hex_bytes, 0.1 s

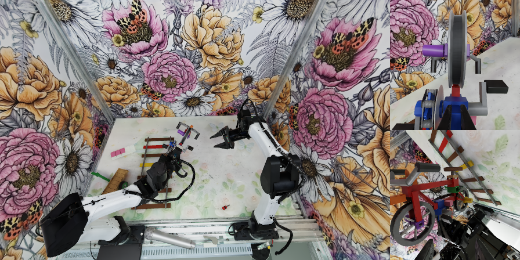R 93 652 459, -87 49 1, 38 69 -62, 46. L -86 650 410, 34 12 93, 86 37 -36, 10. Camera 885, 0 77 63, 100 0 0

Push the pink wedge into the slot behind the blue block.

80080080080080080081B84085C7877737B5987FFF
